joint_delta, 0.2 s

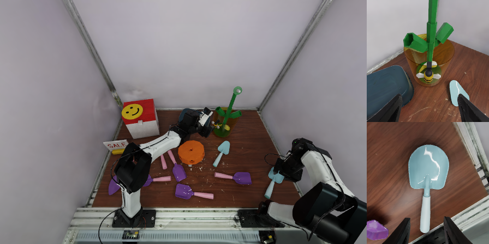R joints -33 77 55 -66 6 5, 175 -437 95, -5 -9 -99, -62 -78 10, 42. L joints -37 111 84 2 14 5, 433 -78 203, 55 -73 -41, -79 -61 4, 79. Camera -49 63 800, 64 1 -77, 0 -100 -1

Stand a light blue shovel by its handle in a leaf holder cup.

R461525476496459497501 L500500500500500500501
